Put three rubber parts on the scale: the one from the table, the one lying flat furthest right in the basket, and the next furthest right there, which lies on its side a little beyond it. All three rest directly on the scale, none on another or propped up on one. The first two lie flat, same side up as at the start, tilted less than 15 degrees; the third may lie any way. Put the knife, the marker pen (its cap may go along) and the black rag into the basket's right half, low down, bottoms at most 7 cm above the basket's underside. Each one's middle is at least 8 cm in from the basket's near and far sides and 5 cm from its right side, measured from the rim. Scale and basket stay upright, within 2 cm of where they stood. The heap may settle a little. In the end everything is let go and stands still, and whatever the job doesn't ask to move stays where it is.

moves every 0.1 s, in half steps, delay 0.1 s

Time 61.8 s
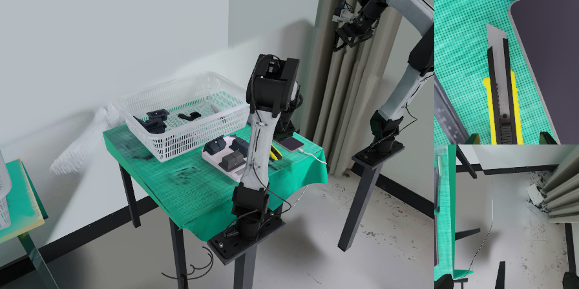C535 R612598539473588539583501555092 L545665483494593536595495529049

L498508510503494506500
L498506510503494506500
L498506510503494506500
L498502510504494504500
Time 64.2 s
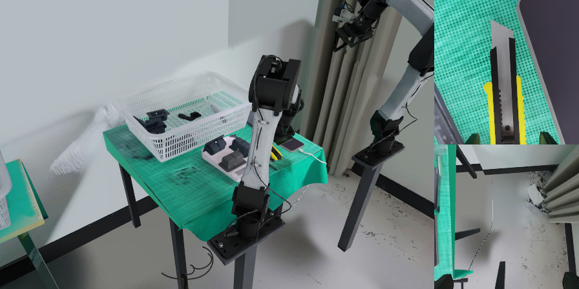C535 R612598539473588539583501555092 L545670484489593535594499533049

L497520494493500501500
L497518494
L499510496
L499504496
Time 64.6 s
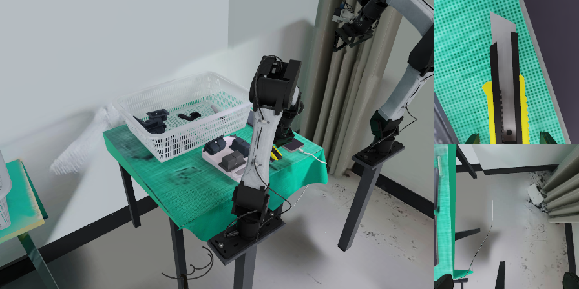C535 R612598539473588539583501555092 L545672484488594533594501533049

L497502497
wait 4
L501502496
L501502496
hold
hold
L500502497500500500460
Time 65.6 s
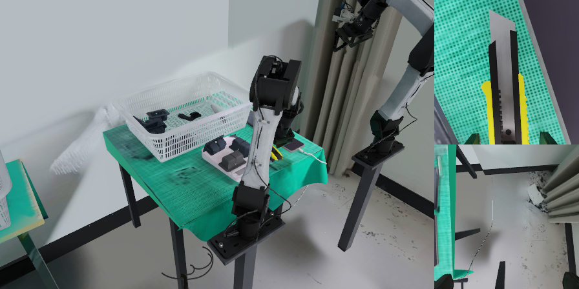C535 R612598539473588539583501555092 L545672484488594532595501533049

L500502497499500501460
L499502499499500501470
L499500499500500500470
L500494503503500500470
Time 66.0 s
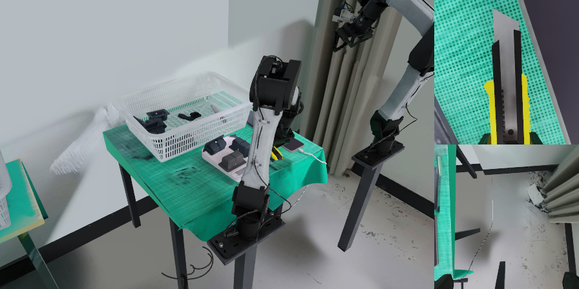C535 R612598539473588539583501555092 L545672483488594532595501533031

L503488509
L504460510507500499490
L508432514510500496490
L508392500513500496490
L511358489517500495490
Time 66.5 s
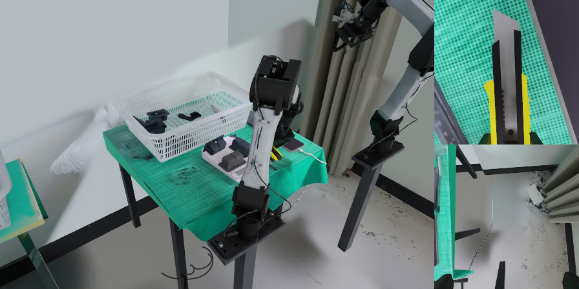C535 R612598539473588539583501555092 L544671482487595529595503532031

L509324483526500495490
L500312483530498493490
L472314505533498496490
L449322530535498499490
